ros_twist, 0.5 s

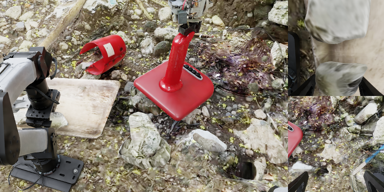R 278 -343 293, 48 2 -88, 1 -100 -1, 95. L 118 351 46, -2 6 -100, 98 21 -1, 71. Camera -262 -64 779, 59 17 -79, 28 -96 0

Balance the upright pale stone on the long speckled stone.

right_twist: {linear: {x: 0.000, y: 0.000, z: 0.000}, angular: {x: 0.00, y: 0.00, z: 0.00}}
right_gripper: {position: 0.095}
left_twist: {linear: {x: 0.032, y: -0.118, z: 0.089}, angular: {x: -0.05, y: -0.03, z: -0.38}}
left_gripper: {position: 0.065}
